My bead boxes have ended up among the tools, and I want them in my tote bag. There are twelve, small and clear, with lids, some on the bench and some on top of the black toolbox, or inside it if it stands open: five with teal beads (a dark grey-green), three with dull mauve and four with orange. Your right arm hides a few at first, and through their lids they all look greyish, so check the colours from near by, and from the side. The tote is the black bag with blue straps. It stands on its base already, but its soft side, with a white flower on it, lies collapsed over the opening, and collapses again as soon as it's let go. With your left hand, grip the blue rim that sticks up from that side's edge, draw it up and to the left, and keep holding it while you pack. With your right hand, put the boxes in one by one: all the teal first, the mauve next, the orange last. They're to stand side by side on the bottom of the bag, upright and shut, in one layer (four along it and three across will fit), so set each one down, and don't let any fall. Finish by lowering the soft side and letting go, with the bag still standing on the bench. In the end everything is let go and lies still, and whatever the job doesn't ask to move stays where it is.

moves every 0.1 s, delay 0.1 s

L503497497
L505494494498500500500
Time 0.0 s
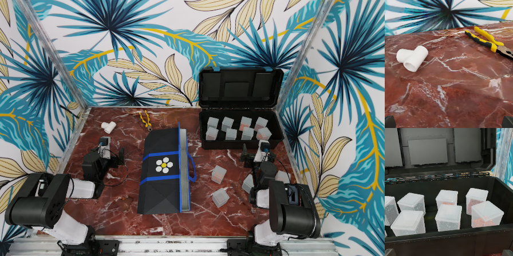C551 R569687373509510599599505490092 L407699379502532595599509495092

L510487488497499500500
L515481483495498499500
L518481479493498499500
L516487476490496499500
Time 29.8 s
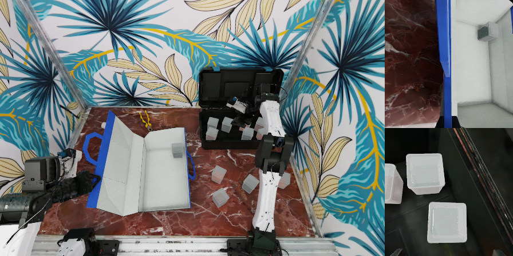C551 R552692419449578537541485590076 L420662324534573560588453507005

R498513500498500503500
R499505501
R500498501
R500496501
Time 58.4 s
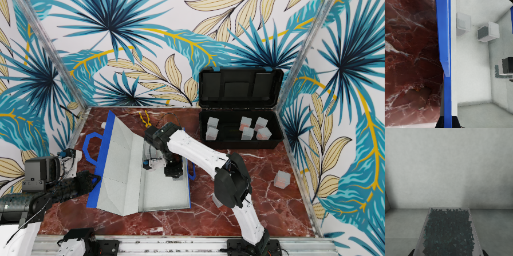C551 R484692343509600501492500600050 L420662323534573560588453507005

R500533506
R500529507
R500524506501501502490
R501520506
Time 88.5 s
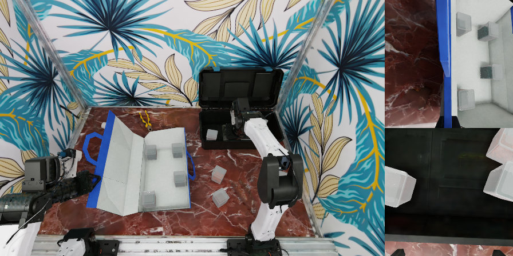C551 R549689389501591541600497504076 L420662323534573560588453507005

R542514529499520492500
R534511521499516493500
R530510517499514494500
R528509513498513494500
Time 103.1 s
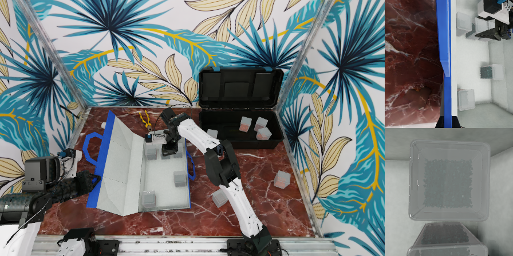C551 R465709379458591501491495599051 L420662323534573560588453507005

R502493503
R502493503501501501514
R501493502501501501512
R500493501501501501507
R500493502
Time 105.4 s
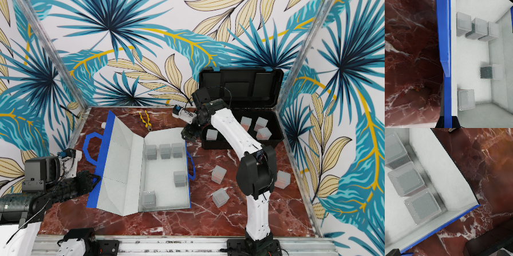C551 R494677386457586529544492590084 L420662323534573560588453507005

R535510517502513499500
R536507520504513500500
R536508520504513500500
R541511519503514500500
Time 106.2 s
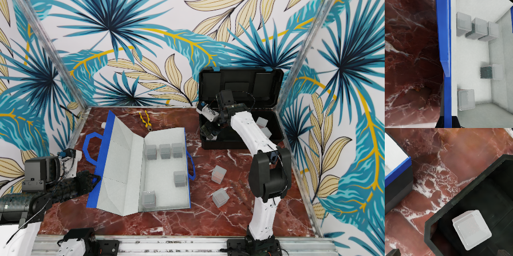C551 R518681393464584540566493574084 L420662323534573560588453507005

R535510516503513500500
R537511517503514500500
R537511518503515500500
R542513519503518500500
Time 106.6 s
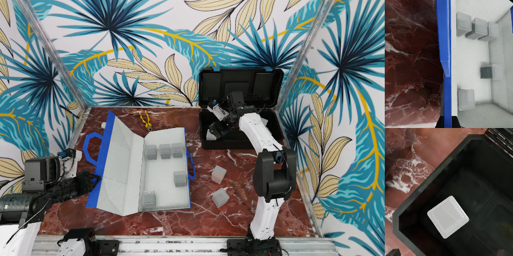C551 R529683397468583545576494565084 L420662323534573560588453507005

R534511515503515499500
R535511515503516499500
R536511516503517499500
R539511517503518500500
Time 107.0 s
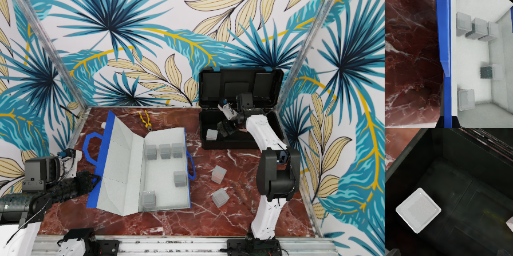C551 R539686400473582551585495553084 L420662323534573560588453507005

R546513518503521500500
R548516519502523500500
R541517517501520499500
R542520518501521500500
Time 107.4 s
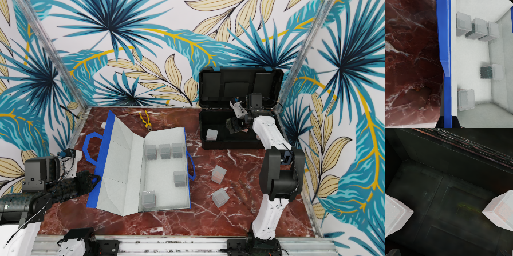C551 R550686404480580557592495539084 L420662323534573560588453507005

R544524518500523500500
R540526517499521500500
R542528517498522500500
R540525517499521500500
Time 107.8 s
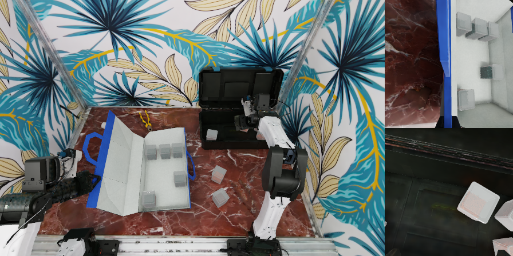C551 R563687407491579561598497518084 L420662323534573560588453507005

R539521518500520499500
R530515516501515498500
R527513516501514498500
R524513515501512498500
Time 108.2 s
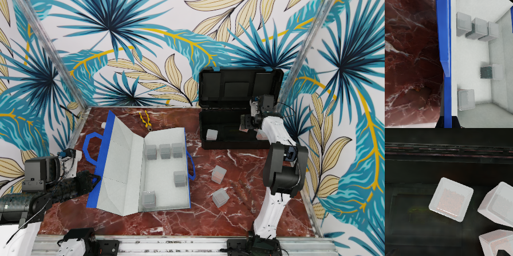C551 R571690410499579561600499502084 L420662323534573560588453507005

R524514515501512498500
R524516512500511498500
R522516511500510498500
R520515511500509498500
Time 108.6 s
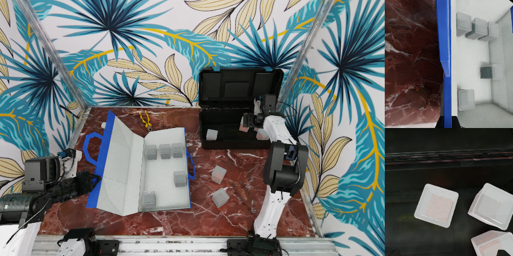C551 R575691411504579562600500494084 L420662323534573560588453507005

R519515511500509498500
R518515511500509498500
R518515511500508497500
R515515510500507497500
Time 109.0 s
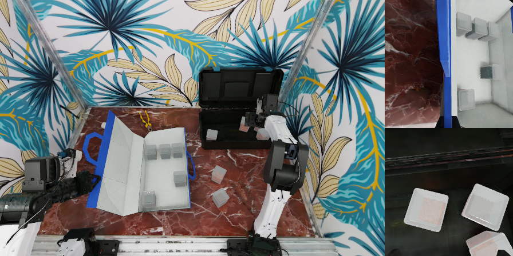C551 R578691412506579562599501489084 L420662323534573560588453507005

R513514509500505497500
R511513508500504497500
R511513508499504497500
R511513508499504497500
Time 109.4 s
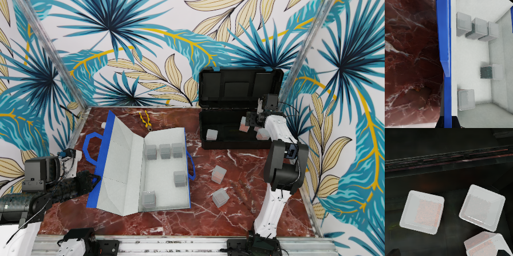C551 R579692413507578562599501487084 L420662323534573560588453507005

R510514508499504497500
R508514505499503497500
R506509502
R503502501
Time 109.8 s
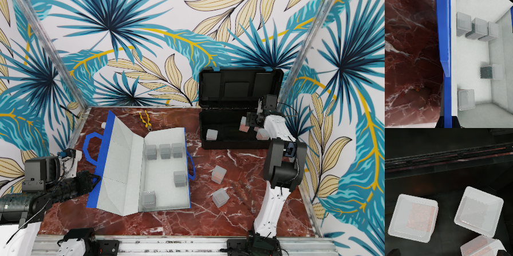C551 R581695414511579560599499484084 L420662323534573560588453507005

hold
hold
R499501499
R499502498
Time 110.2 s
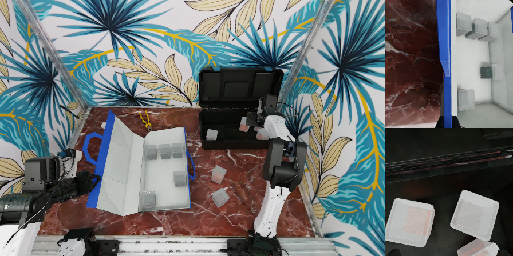C551 R582694415512578561599498483084 L420662323534573560588453507005

R499502498
R499502498
R499502498
R499502498
R499502498
R499501498
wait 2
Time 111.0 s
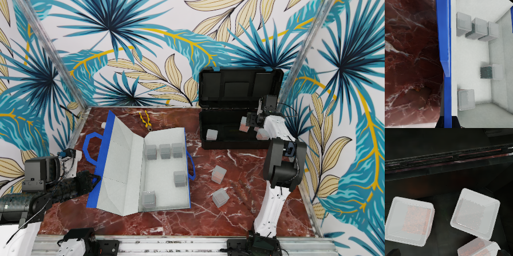C551 R582695415512578561599498483084 L420662323534573560588453507005

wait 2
R504499501500502500500
R508499502500504501500
R516499504500509501500
R523499507501513502500
R523499508501513501500
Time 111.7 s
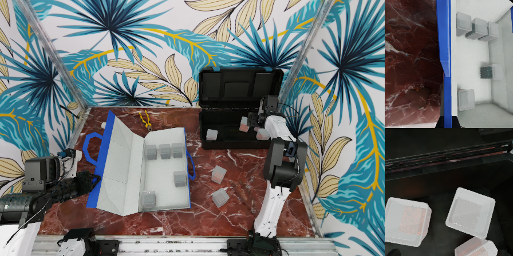C551 R584695415514578561598499479084 L420662323534573560588453507005

R519500507500511501500
R512503508501508501500
R507505510502505500500
R506512512501503500500
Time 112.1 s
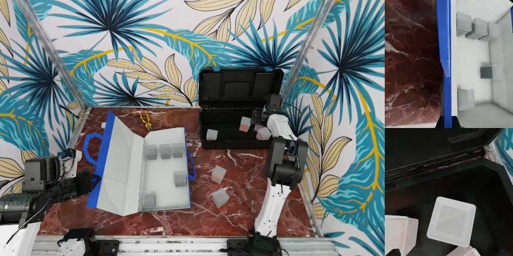C551 R589695416518578560596500471084 L420662323534573560588453507005

R507517515
R507521517
R507521518503502499500
R507516517503502499500
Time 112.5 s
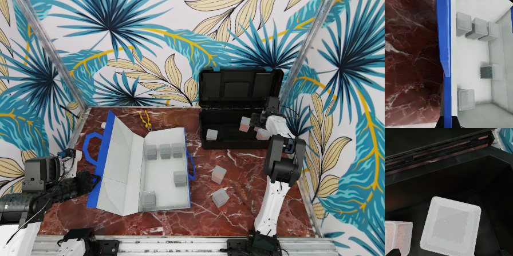C551 R590703418518580558595500470084 L420662323534573560588453507005

R507513517504502499500
R506509515503502499500
R506506514503502499500
R504504512503501499495
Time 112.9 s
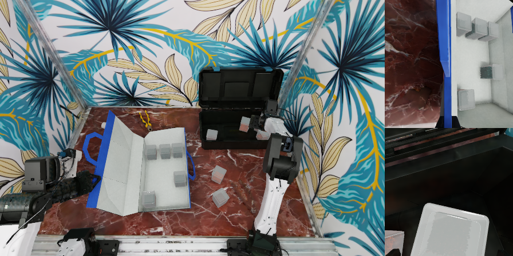C551 R591708420519579558595500469084 L420662323534573560588453507005

R502503509502501500495
R501502508502501500490
R501502507501501500493
R501503507
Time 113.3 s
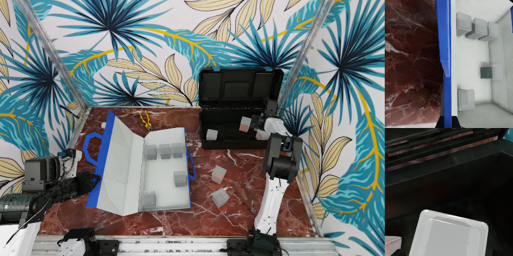C551 R592709421520579558595500469074 L420662323534573560588453507005

R500502507
R500502507
R500502505
R499501503501500500468
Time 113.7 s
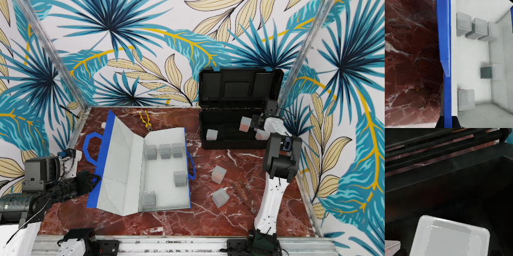C551 R592709422520579559595500468072 L420662323534573560588453507005

R499500502501500500468
R499500501500500500483
R499500501500500500488
R499500501500500500488
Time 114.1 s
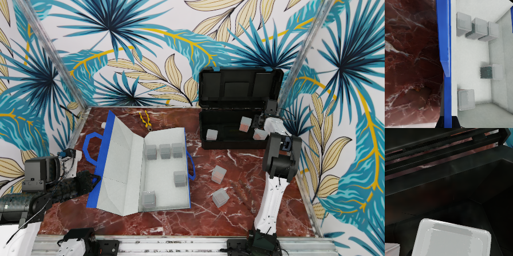C551 R592709423520578559595500468053 L420662323534573560588453507005

R500500500500500500488
R500490498
R500480497
R497457494
R496434492
R497437493
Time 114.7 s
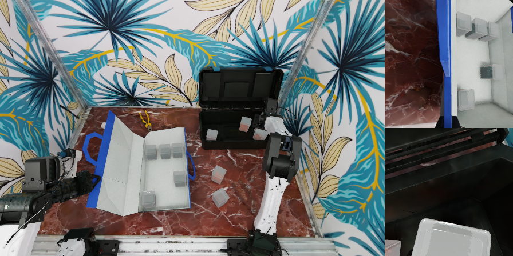C551 R592708422520580557595500468053 L420662323534573560588453507005

R498446494504499499490
R498460493504499499490
R498472494
R498475496
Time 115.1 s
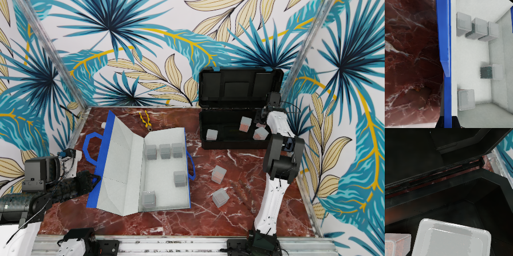C551 R592699421520580557595500467053 L420662323534573560588453507005

R498474497503499499490
R499475498504499499490
R499478500504499499490
R500488501
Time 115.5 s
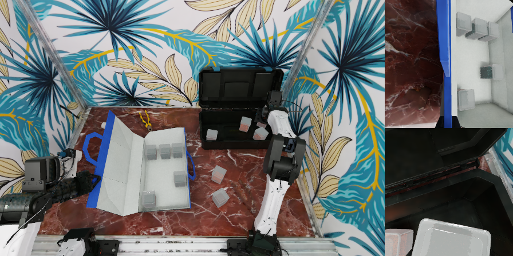C551 R592695420520579558595500467053 L420662323534573560588453507005

hold
R500506501
R500506501
R500506501
R500506501
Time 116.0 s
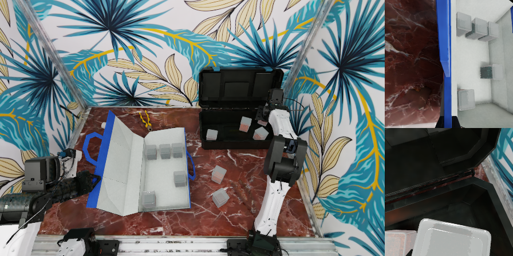C551 R592691420520578560595500468053 L420662323534573560588453507005

R500506501
R500506501
R500505501
R500505501
R500505501
R500505501
R500505501
R500504501
hold
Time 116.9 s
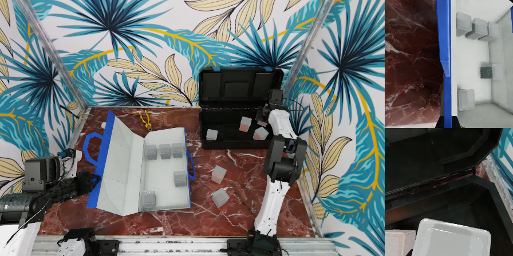C551 R592692420520578559595500468053 L420662323534573560588453507005

hold
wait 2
R493476494500497500490
R486454488500494500490
R470441478500487500490
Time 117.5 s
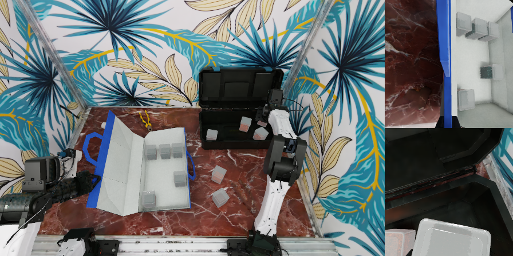C551 R592692420520579558595500469053 L420662323534573560588453507005

R455433468501481500490
R460444471502484500490
R459460470501483500490
R461482470498483500490
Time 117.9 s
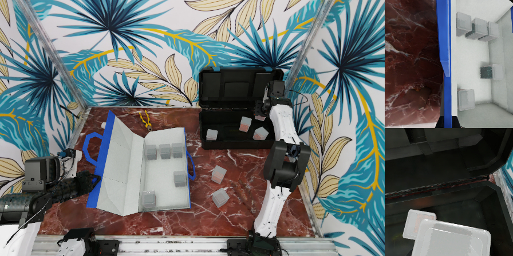C551 R582674416512576564598500482053 L420662323534573560588453507005

R460497467495481501490
R455497466496479501490
R452490467499478501490
R454486468500479500490
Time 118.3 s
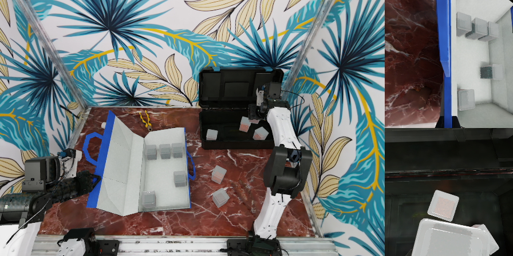C551 R573675410502579562600500496053 L420662323534573560588453507005

R454486469501479501490
R454489469501479501490
R457494469500480501490
R456493469500479501490
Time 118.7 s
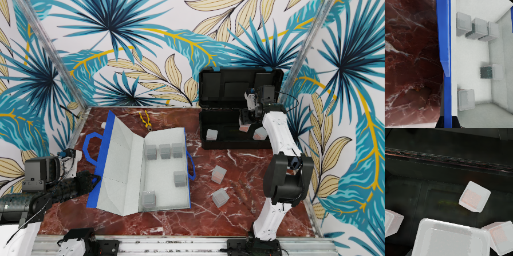C551 R559673402489579561598500518053 L420662323534573560588453507005

R455493468500478501490
R457493468500479501490
R456494466500479501490
R456494465500478501490
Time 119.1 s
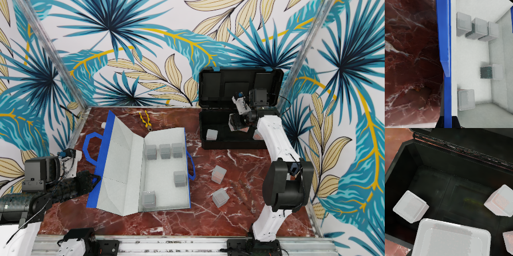C551 R547672396477578558593499537053 L420662323534573560588453507005

R458495465499479501490
R458496465499479502490
R457496463499479502490
R459497463498479501490
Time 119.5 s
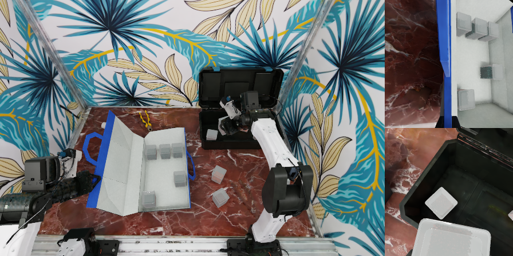C551 R535671390466578553584499555053 L420662323534573560588453507005

R458497462498479501490
R458497462498478501490
R461497463498480502490
R460497461498479502490
